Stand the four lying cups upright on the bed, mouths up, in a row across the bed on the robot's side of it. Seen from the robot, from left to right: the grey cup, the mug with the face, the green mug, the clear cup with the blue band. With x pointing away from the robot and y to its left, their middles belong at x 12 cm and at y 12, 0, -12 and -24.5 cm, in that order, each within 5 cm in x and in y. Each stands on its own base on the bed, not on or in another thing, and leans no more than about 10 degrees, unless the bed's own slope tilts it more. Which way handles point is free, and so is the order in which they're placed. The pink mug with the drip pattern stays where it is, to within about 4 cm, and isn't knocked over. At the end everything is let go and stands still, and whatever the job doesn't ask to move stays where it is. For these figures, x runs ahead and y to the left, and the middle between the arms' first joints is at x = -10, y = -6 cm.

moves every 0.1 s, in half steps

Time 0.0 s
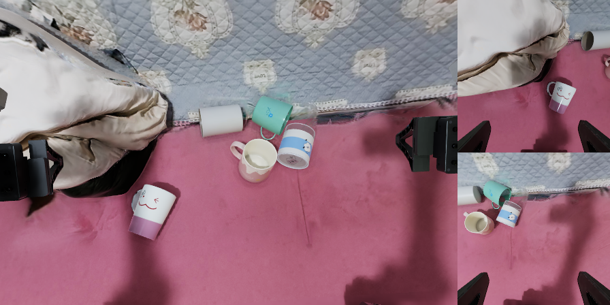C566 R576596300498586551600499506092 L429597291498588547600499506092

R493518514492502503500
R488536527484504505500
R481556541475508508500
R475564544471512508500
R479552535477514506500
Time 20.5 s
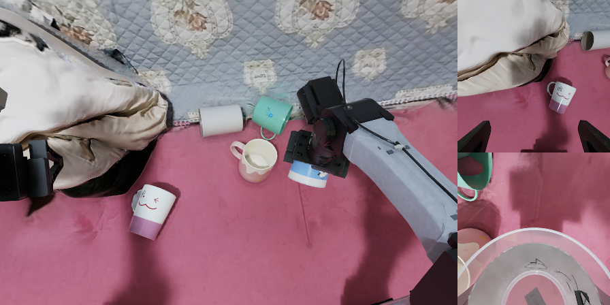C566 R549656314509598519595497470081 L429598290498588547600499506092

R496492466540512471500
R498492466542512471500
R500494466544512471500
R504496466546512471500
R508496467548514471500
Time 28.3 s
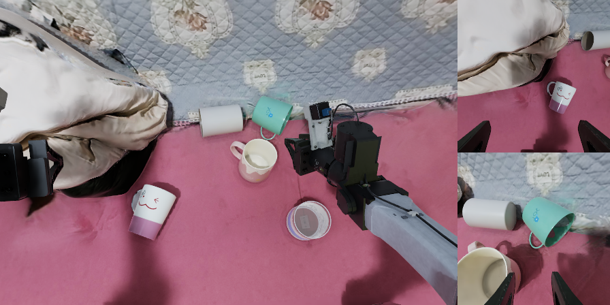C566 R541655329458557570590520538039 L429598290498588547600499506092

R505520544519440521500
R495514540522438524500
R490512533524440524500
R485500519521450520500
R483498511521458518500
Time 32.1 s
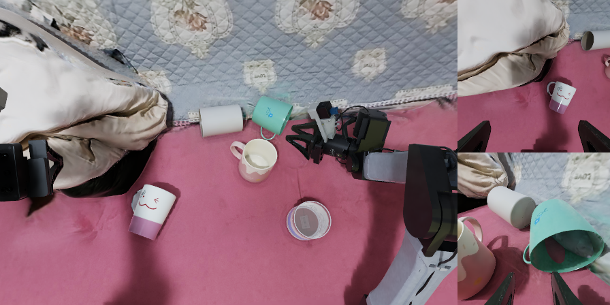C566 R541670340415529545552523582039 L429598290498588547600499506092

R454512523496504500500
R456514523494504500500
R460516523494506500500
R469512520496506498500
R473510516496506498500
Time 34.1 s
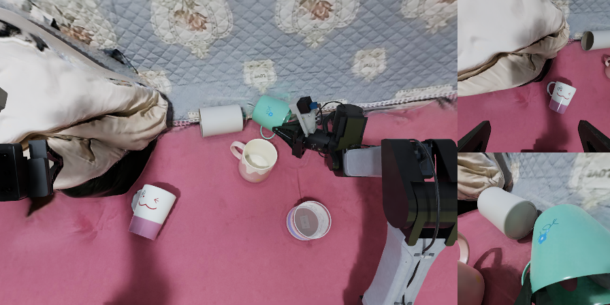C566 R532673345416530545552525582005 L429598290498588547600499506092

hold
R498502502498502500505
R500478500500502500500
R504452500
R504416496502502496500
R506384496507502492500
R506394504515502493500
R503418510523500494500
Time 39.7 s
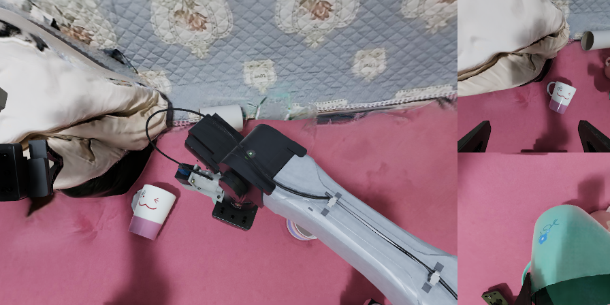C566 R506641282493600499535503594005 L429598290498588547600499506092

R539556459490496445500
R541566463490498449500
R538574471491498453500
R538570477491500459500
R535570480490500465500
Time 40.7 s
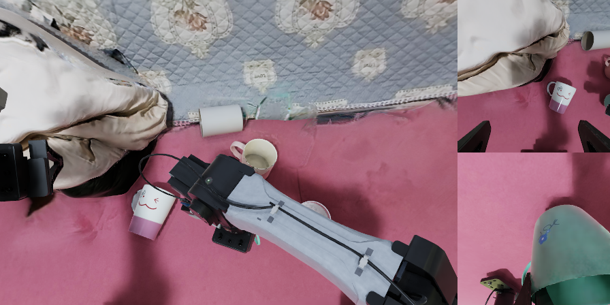C566 R512655274519598494532500595005 L429598290498588547600499506092

R521548491495500482500
R519550493495500484500
R521550491495500484500
R521548491493500483500
R523542490493500481500
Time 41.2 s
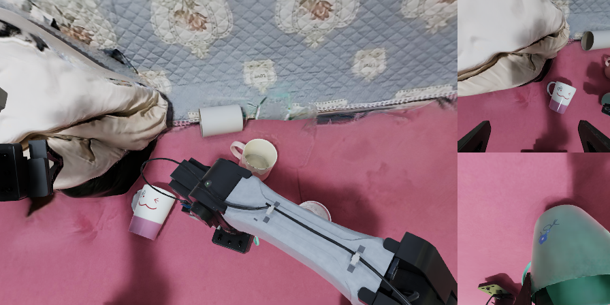C566 R511658274519598494532500595005 L429598290498588547600499506092

R523538492493500481500
R523536492495500484500
R523534492495500484500
R523532492495500484500
R521530491495500484500
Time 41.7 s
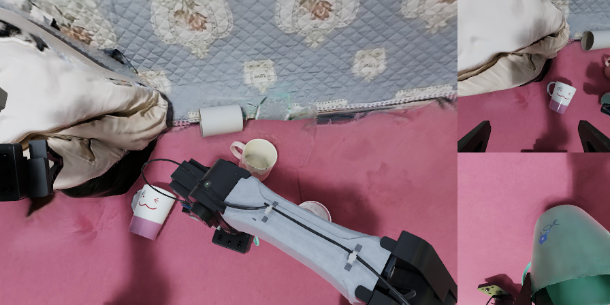C566 R511659274519598494532500595005 L429598290498588547600499506092

R521530491495500484500
R521530491495500484500
R521530491495500484500
R521530491495500484500
R519526493495500486500
R512516497497500492500
R506508498
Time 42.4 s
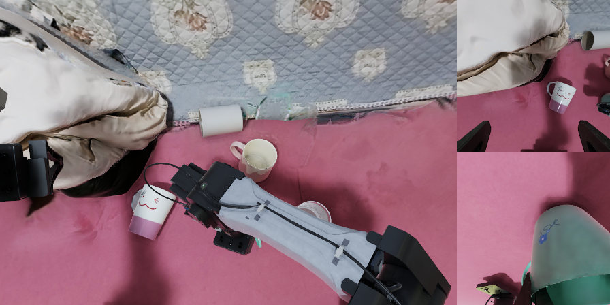C566 R513662273524597492532500595005 L429598290498588547600499506092

R506508498
R508508499498500496533 L510520503492504503500
R506508498498500496533 L522538506484506505500
R500484500498500496517 L533564508473510508500
R494460502 L535584509465508512500
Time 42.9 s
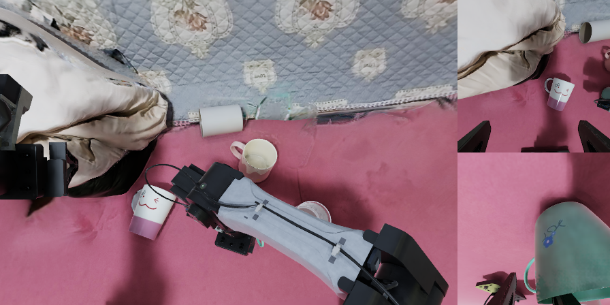C566 R515661273527596491532500595036 L434602292500591541600501499092

R488454505 L524572506471504510500
R481442515505502508500 L522570504473502512500
R489430517505504508500 L526570504473504514500
R491420519507506511500 L532578504471506516500
R502416530513512515500 L530584504469504518500
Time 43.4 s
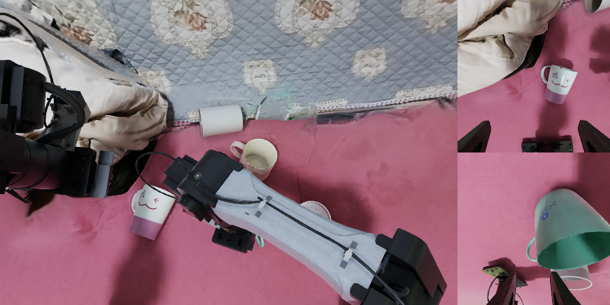C566 R514652273528596490533500594036 L441616293496597523599507491092

R517414539519518519500 L530584500469504518500
R531408544520524524500 L532582500471504518500
R539408545522526524500 L534582498473506518500
R541416543522526524500 L534582496473506520500
R545424539523526522500 L534584494473506520500
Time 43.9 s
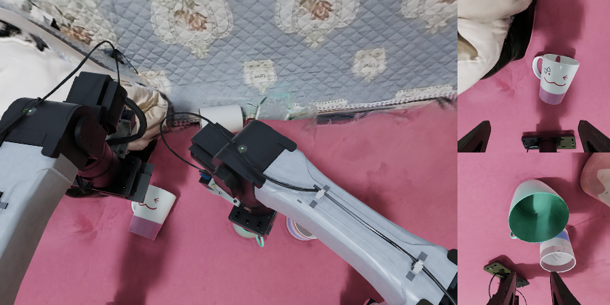C566 R521640281518598496547495588036 L450632293488599504597513481092

R532440528519518517500 L520562495481502517500
R536438527519518517540 L519562493481502517500
R544436529519522517540 L523566492481504517500
R552432532521526520533 L531576490477508518500
R558424530525528522516 L529576486475508518500
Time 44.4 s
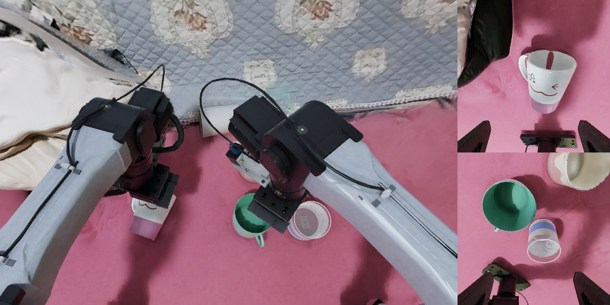C566 R530632286510599503560492579087 L457645293479597490595517473092

R562422530527528522508 L527570486479506519500
R554428526523526520500 L521560487483504517500
R554428524523526520500 L509540489489502513500
R558428524525526520500 L499522492495500510500
R553432518523524518500 L494510494499498508500
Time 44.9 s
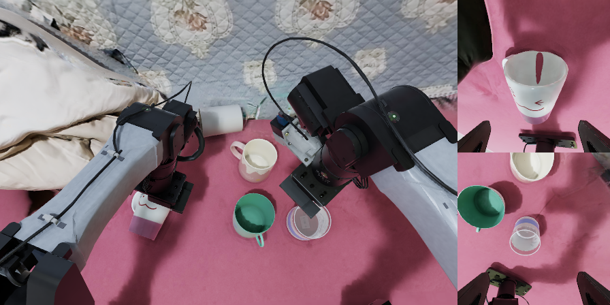C566 R542623292504599514575488565091 L461652292474595483593520468092

R553428516525524520500 L494510494500500506500
R557428514527524520500 L494510494498500506500
R549436510523520518500 L494508494498500506500
R549432510525522520500 L494506494498500506500
R553428514527524520500 L496508496500500506500
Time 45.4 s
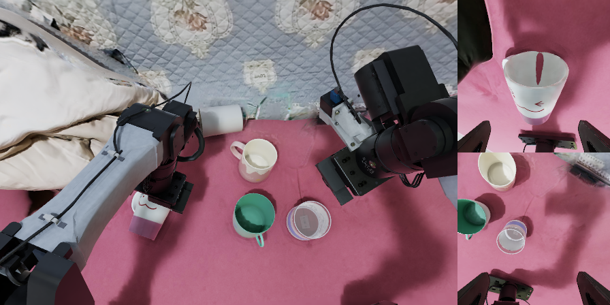C566 R555615295501597524587488547091 L461653292474595483593520469092

R545436511525520518500 L496508496
R547432509529518518500 L496508496500500506500
R549430510531520518500 L494506494498500506500
R543434509529518516500 L494506494498500506500
R536436507529514514500 L496506496500500506500
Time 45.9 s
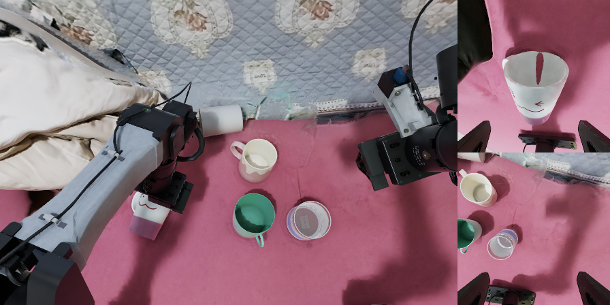C566 R566608298499594534595490529091 L461653292474595483593520469092

R532440506527512514500 L496508498
R532442506525512512500 L496508496
R524444504523510510500 L494506494498500506500
R518448503524506508500 L494506494498500506500
R514452501522506508500 L496508496500500506500
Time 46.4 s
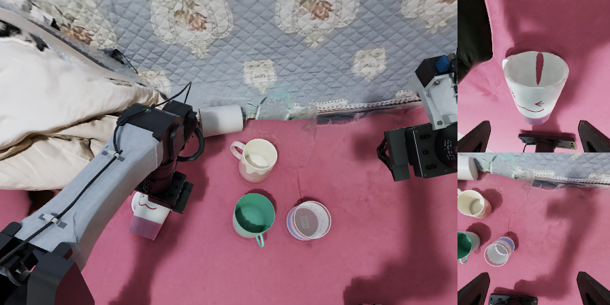C566 R573604300499591541598493519091 L461653292474595483593520469092

R512454499522504508500 L496508496
R512452499522504506500 L496506496500500506500
R512452499522504506500 L494506494498500506500
R510452501520504505500 L496506494498500506500
R508456499520502505500 L496506496
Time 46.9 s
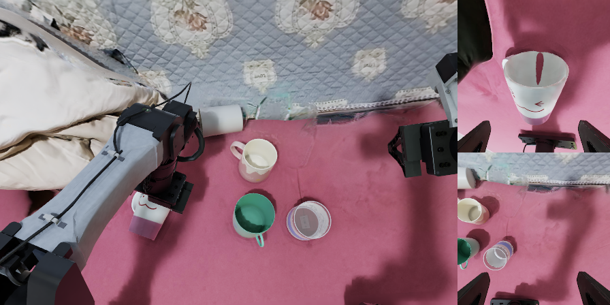C566 R576602300499590544599494514091 L461653292474595483593520469092

R502458498518500503500 L496506498
R500464498516498503500 L496508498
R498464498516498503500 L496508498
R498464498516498503500 L496508498
R496464498514498501500 L496508496
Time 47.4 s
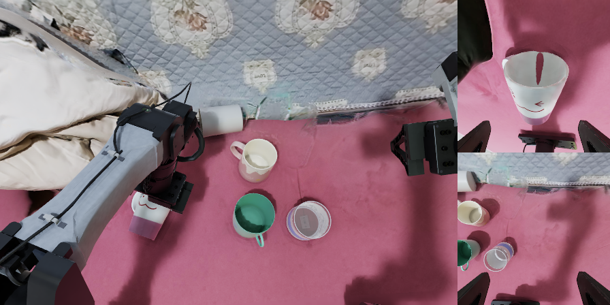C566 R577601300499589545599495512091 L461653292474595483593520469092

R498464496514498501500 L496506498
R498464496514498501500 L496506496
R496468496514498501500 L498508496
R498468496514498501500 L498508496
R498468496514498501500 L498508496
R498468496514498501500 L496506496
R496468496514498501500 L496508496
R496468496514498501500 L498508496
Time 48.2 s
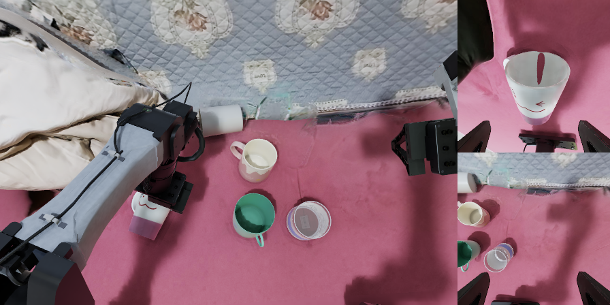C566 R577600300499588547599495512091 L461652292473595484593521469092

R498470496512498501500 L498508496
R498474498510498503500 L498506496
R498476500510498503500 L498506496
R498478500508498503500 L498506496
R498480498508498501500 L498506496
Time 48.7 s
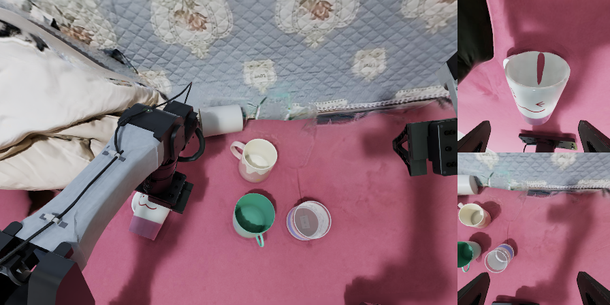C566 R576599300498588548599495512091 L461653292473595484593521469092

R498480498508498501500 L498506496
R498480498508498501500 L498506496
R498480498508498501500 L498506496
R498482498508498501500 L498506498
R498482498508498501500 L498504498
R498482498508498501500
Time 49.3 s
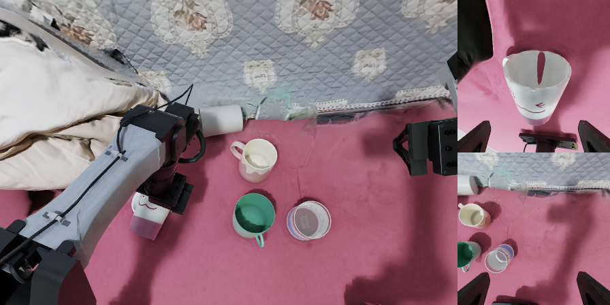C566 R576599300498588548599495512091 L461653291472594483592522469092

R498482498508498501500
R498482498508498501500
R498482498506498500500
R500486500
R500492500
hold
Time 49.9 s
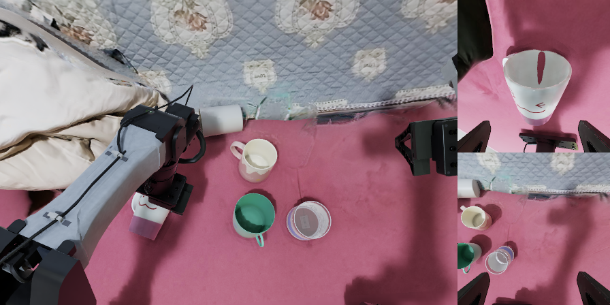C566 R576597300498586551599495513091 L461653291472594483592522469092

hold
L500518504502500506500
L502536506501500512500
L492552503499500512500
L480558499499498510500
L472552494500498506500
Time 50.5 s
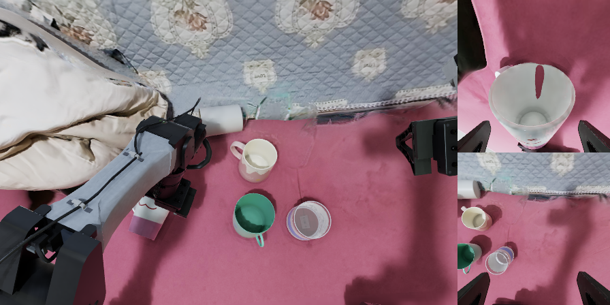C566 R576596300498586551599495513091 L461663292467593484591527468092

L471546492
L474536492
L476528494
L482518497
L484510499
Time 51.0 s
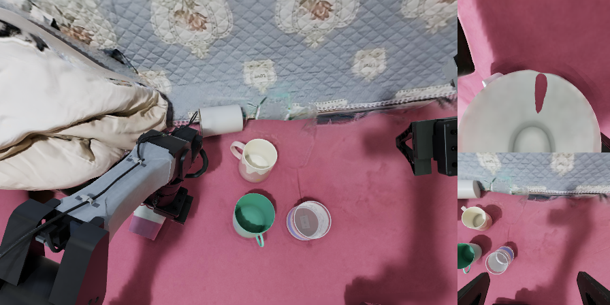C566 R576596300498586551599495513091 L458669290466593484591528469092

L486504501498502500495
L488502503498502500495
L488500503498502500490
L490500503498500500490
L490500503498500500490
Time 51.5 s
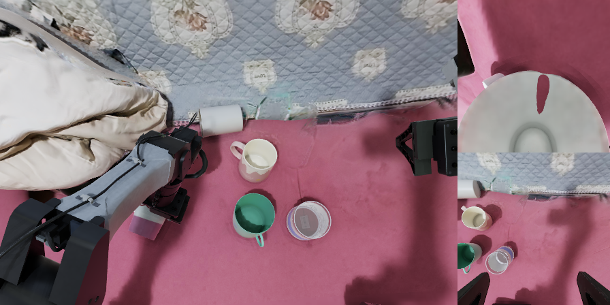C566 R576596300498586551599495513091 L458670290465592484590529468078

L490500503498500500490
L492502503498500498490
L492500505500500498490
L492500503498500498495
L492500503498500498495
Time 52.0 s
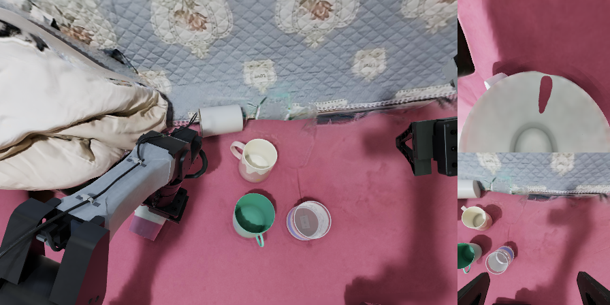C566 R576596300498586551599495513091 L458670290465592484590529468074

L496478504498500498495
L500454504498500498505
L510428505510500497500
L525410522527500490500
L522420524529498490500
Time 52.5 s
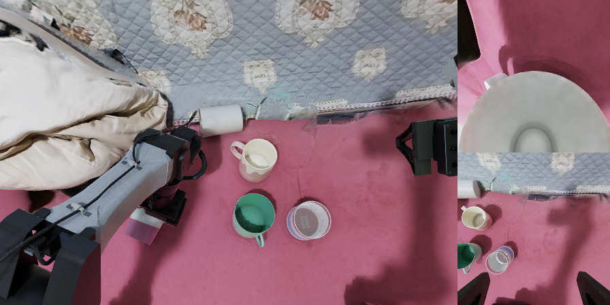C566 R576596300498586551599495513091 L458663287464592483590529468074

L518440525523498492500
L509466521514498495500
L507474517510498495500
L507474517510500495500
L507474517510500495500
L507474517510500495500
L507474517510500495500
L507474517510500495500
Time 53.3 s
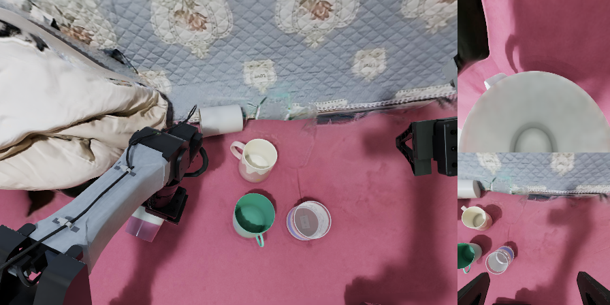C566 R576596300498586551599495513091 L459660288466593487591529470074

L507474517508500497500
L505480512506500496500
L502490506
L500496502
L500496500
L500496500
L500496500
L500496500
hold
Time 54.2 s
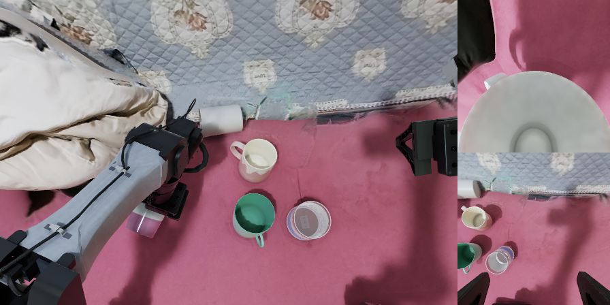C566 R576596300498586551599495513091 L459658290467594491591529471074

hold
hold
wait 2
L506498502505504492500
L514498503509508485500
L522498502514514477500
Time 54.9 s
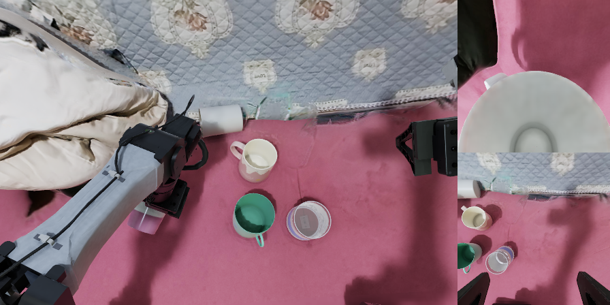C566 R576596300498586551599495513091 L461655292472596498592526471074

L523506492512520473500
L525512484510526471500
L527514482510528467500
L529514482512530467500
L529514482513530465500
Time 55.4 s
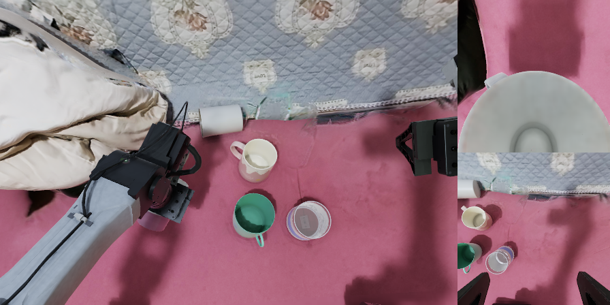C566 R576596300498586551599495513091 L467653293494598518591513461074

L529514482513530465500
L531514482513532465500
L533514480513532465500
L534516478513534465500
L534516478515534465500
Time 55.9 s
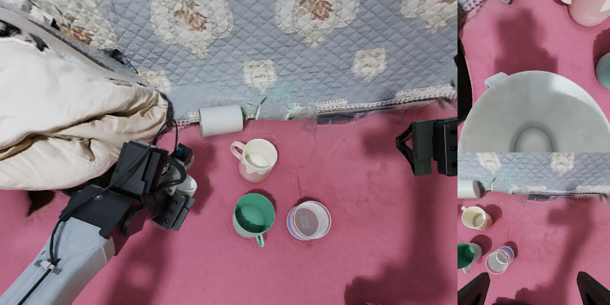C566 R576596300498586551599495513091 L473652294520592534585501447074

L536514476515534465500
L538512475515534465500
L538510475517536465500
L538510473517536465500
L536510468517536463500
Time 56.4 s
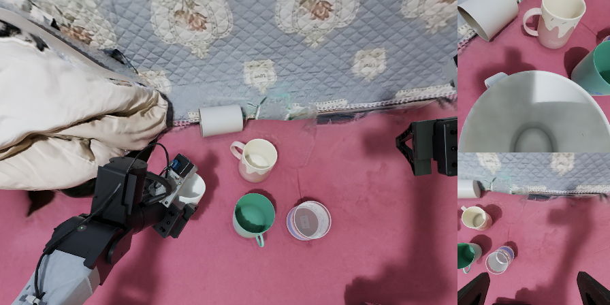C566 R576596300498586551599495513091 L478650293546577544574494433074

L536510466519536463500
L537508463519536463500
L537506461519538463500
L535506458519538465500
L531508456519538465500
